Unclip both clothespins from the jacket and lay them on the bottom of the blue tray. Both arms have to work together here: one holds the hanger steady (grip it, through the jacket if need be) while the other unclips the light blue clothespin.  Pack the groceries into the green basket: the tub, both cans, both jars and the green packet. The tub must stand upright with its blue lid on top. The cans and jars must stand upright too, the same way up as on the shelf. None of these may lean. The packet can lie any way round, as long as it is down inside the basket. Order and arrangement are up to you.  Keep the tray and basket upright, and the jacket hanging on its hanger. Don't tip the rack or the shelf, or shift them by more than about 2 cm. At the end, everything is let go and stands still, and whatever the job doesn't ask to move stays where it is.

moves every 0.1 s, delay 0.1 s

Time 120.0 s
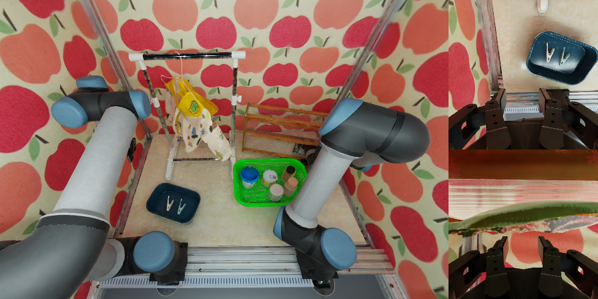C550 R625708444518529594402499519040 L399644358500597474600500501044

R500500502
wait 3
R499501500
R499502500
R499503500
R500504500
R500504500
R500504500
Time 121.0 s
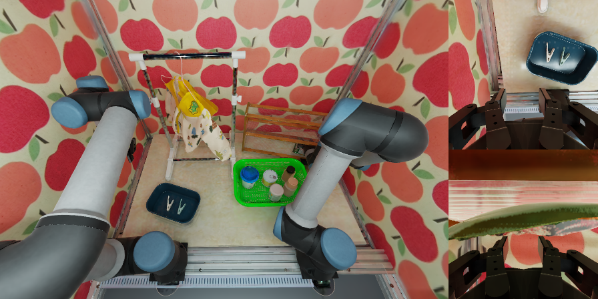C550 R625709445518530594402499519040 L399644358500597474600500501044

R500504500
R500504500
R500505500
R500505499
R500504499
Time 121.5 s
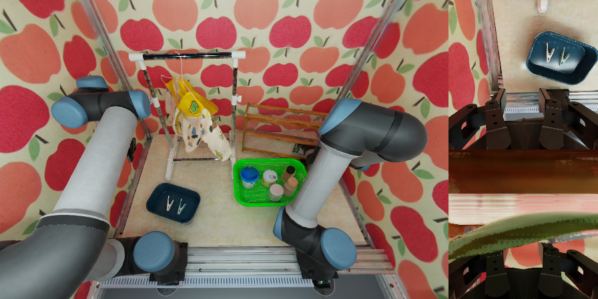C550 R625710445518530594402499519040 L399644358500597474600500501044

R500504499
R500505499
R499505499
R500500500
hold
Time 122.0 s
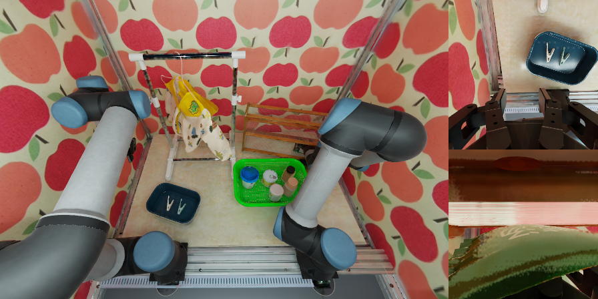C550 R625710445518529594402499519040 L399644358500597474600500501044

R500499499
R500498499
R500497499
R500497499
R500497499
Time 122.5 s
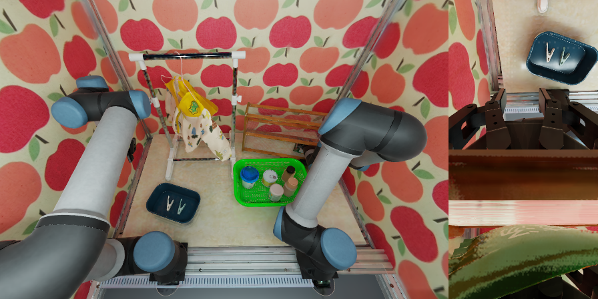C550 R625710445518530594402499519040 L399644358500597474600500501044

R500497500
R500498500
R500498500
hold
hold
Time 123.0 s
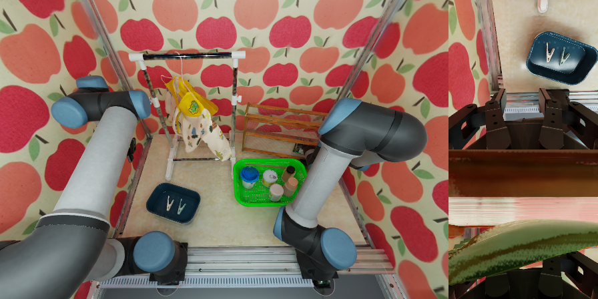C550 R625710445518530594402499519040 L399644358500597474600500501044

R500498499
R501499498
R501500497
R501500496
R501501495
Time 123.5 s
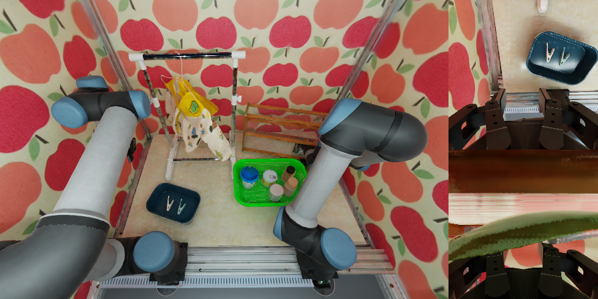C550 R625710445518530594402499519040 L399644358500597474600500501044

R501501495499500499500
R501501495
R501501495
R501501495
R501502495
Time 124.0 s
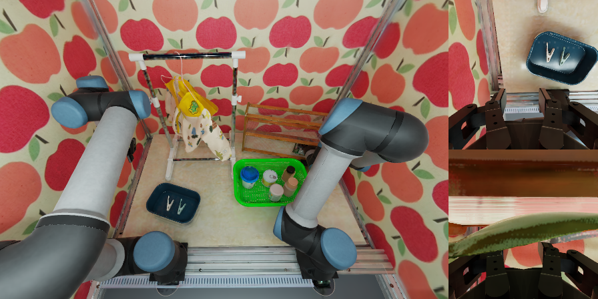C550 R625710444518530594402500519040 L399644358500597474600500501044

R500502495499501500500
R500501495
R500501494
R500501494
R500501494
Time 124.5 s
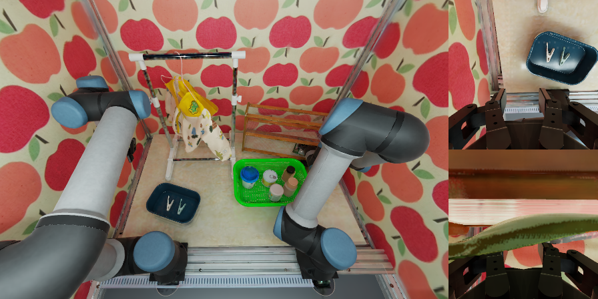C550 R625710443519530593402500520040 L399644358500597474600500501044

R500501494499500500500
R501501494
R501501494498500500500
R500501495
R500501495
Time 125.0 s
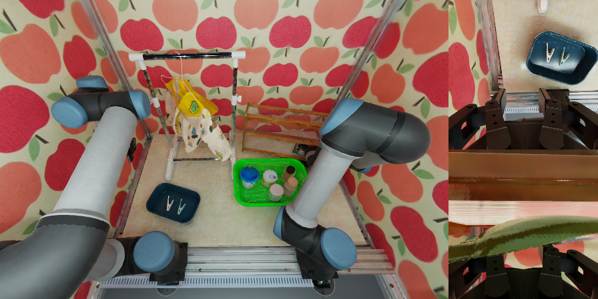C550 R625710442519531593402500520040 L399644358500597474600500501044

R500501495
R500501495
R501501495
R501501495
R501502494499501500500
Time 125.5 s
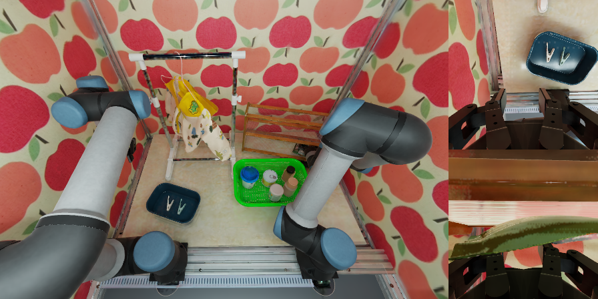C550 R625710441519532593402500520040 L399644358500597474600500501044

R501502494
R500501494
R500501495
R500501495
R501501495
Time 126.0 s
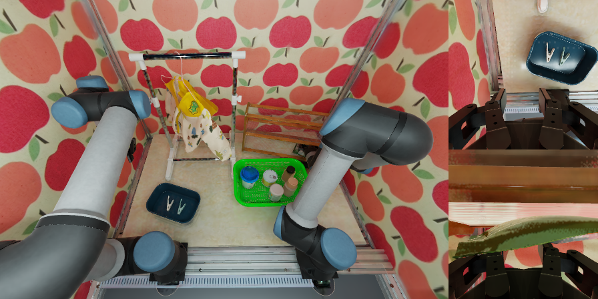C550 R625710440519532593402500520040 L399644358500597474600500501044

R501502495499501501500
R501502494
R501502494
R501501494
R501502494498500500500
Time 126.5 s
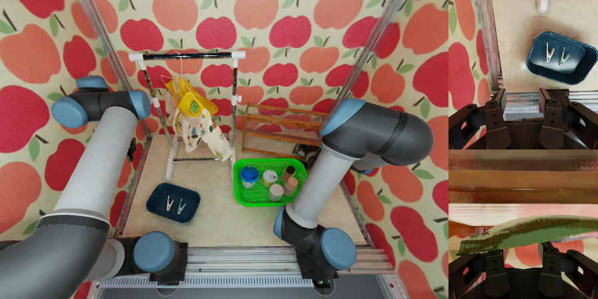C550 R625710439520533592402500521040 L399644358500597474600500501044

R500502494
R500502495
R500502495
R500501494
R500501494
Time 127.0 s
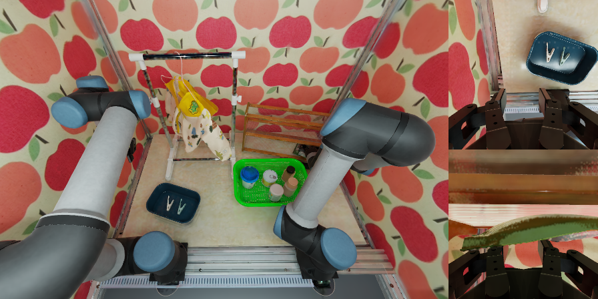C550 R625710437520534592402500521040 L399644358500597474600500501044

R500501494499501501500
R500502494
R500502494
R501502494
R501502494
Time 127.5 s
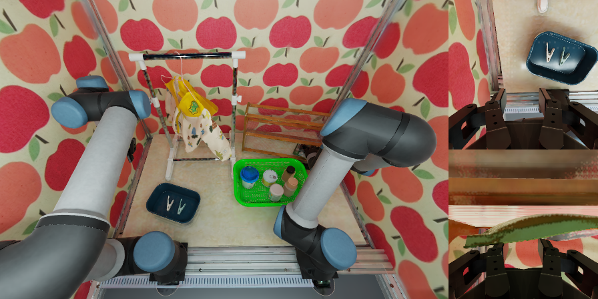C550 R625710436520534592402500521040 L399644358500597474600500501044

R501502495
R500501495499501500500
R500501495
R500501494
R500502494498500500500
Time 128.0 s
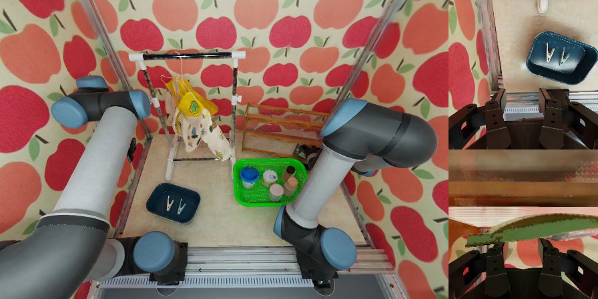C550 R625710435521535591402500522040 L399644358500597474600500501044

R500502494
R500502494
R500502494
R500502494
R500502495
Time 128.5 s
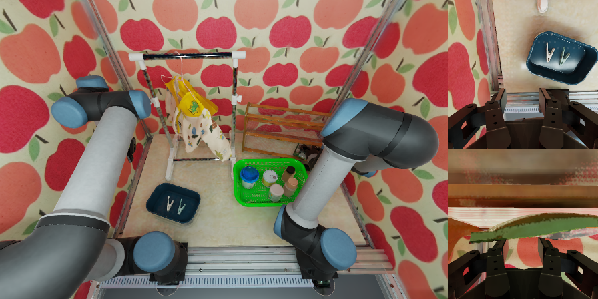C550 R625710434521536591402500522040 L399644358500597474600500501044

R500502495499501501500
R500502494
R500501494
R500502494
R501502494
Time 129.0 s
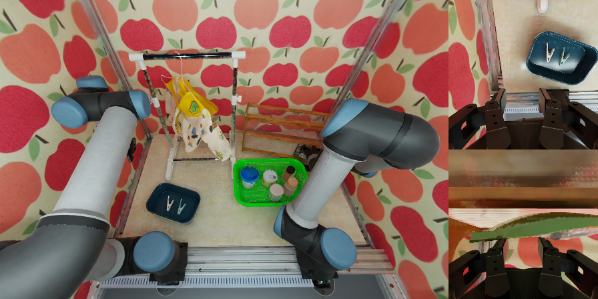C550 R625710433521536591403500522040 L399644358500597474600500501044

R501502494498501500500
R501502494
R500502494
R500502494
R500502494
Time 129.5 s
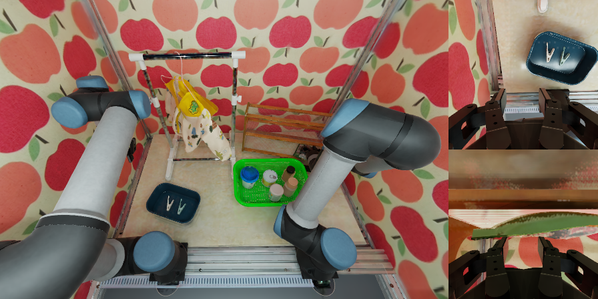C550 R625710432521537590403500523040 L399644358500597474600500501044

R500502494
R500502494
R500502494
R500502494
R500502494499500501500
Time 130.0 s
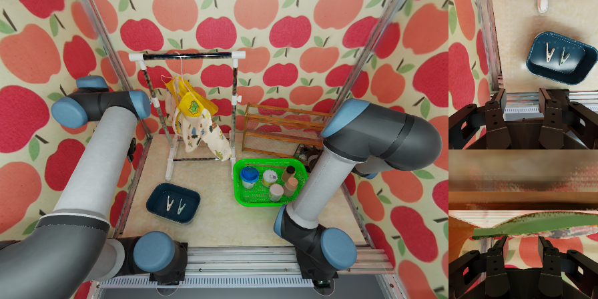C550 R625710431522537590403500523040 L399644358500597474600500501044

R501502494
R500502494
R500502495
R500502495498501500500
R500502494
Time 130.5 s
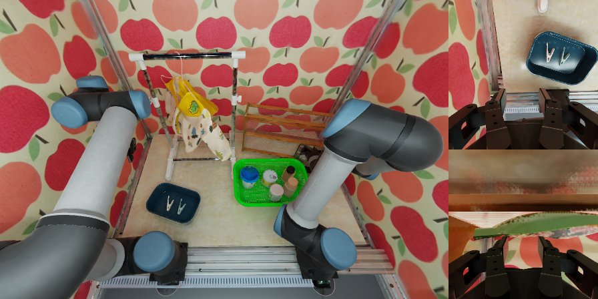C550 R626710429521538590403500523040 L399644358500597474600500501044

R500502494
R500502494
R500502494
R500502494
R500502494
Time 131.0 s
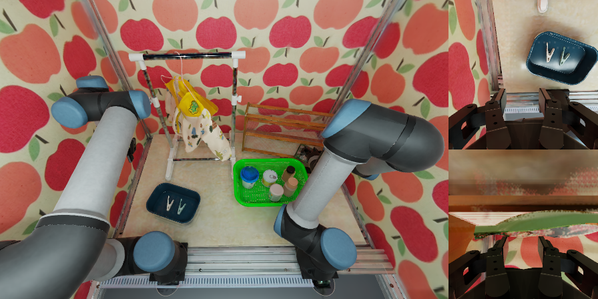C550 R626710428522539589403500524040 L399644358500597474600500501044

R500502493499500501500
R500502494
R500502495
R500502496
R500502497
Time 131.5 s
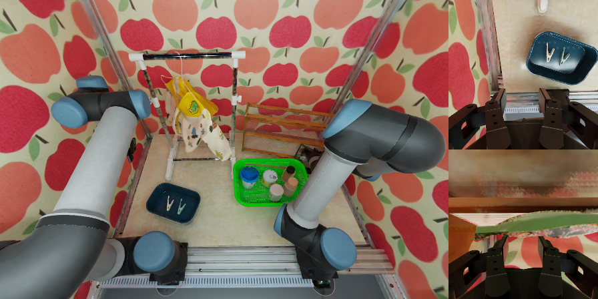C550 R626710427522539589403500524040 L399644358500597474600500501044

R500502498
R499502499
R500500500
hold
hold
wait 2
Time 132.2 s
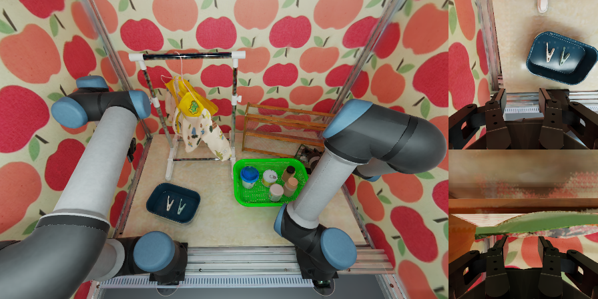C550 R626710427522540589403500524040 L399644358500597474600500501044

hold
R499492497501500499500
R498484493501500497500
R500478483498498490500
R502474474495496482500
R506471463490494473512
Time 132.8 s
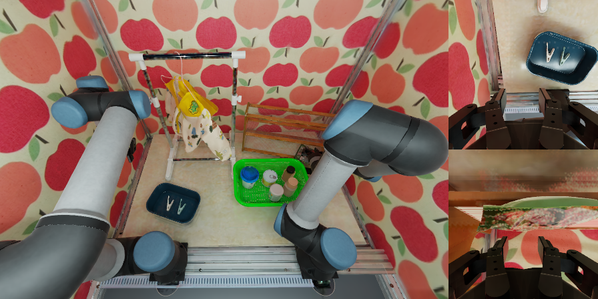C550 R625708425522539589403501524040 L399644358500597474600500501044

R508469455487491465512
R508473454484488460512
R507477454483485457512
R505484458482482457500
R504488461481480457500
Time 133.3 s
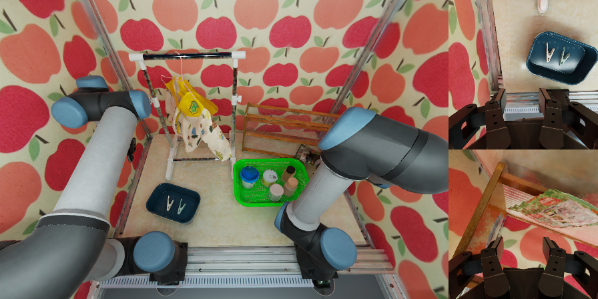C550 R627699414528542587407534513052 L399644358500597474600500501044

R500495466481477457500
R497499471480476458500
R492505477480474459500
R488509481479473460500
R484515488480472464500
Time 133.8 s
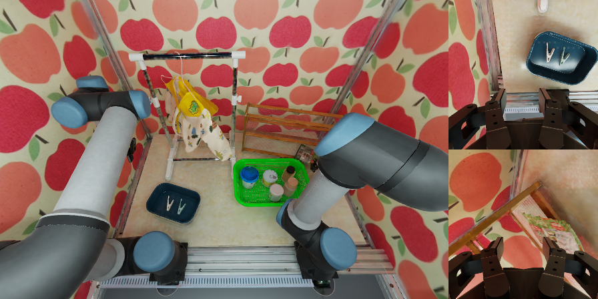C550 R627697402528547584435574480052 L399644358500597474600500501044

R481521493480472467500
R480524498481475472500
R480526501483477476500
R483522503486481481500
R486519504489485485500
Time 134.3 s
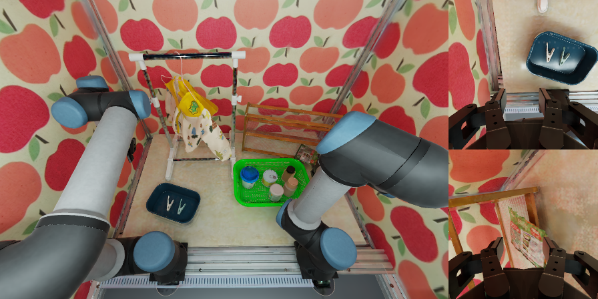C550 R622703400522556580471582451052 L399644358500597474600500501044

R491513503492490490500
R494508503495494494500
R497505503497497497500
R499502502
R500501502
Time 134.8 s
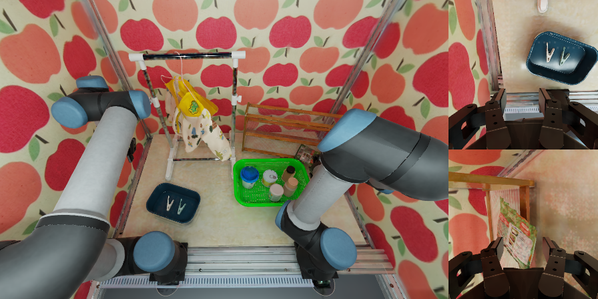C550 R619707400520560578485580442052 L399644358500597474600500501044

R501500502
R501500502
R501500502
R501500502
R501500502
R501500502
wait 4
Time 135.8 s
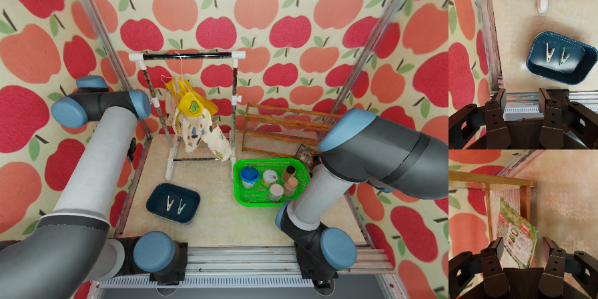C550 R619707401520560577485580442052 L399644358500597474600500501044

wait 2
R501506506498501501500
R502512511496502501500
R503515515495502501500
R503516516495502501500
R503515516497501501500
R503514516
R503514515
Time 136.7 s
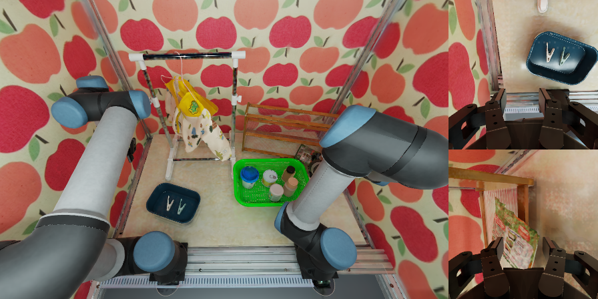C550 R620711405520563575484577439052 L399644358500597474600500501044

R504513515
R503510511
R502507507
R501499505
R501493504502501500500
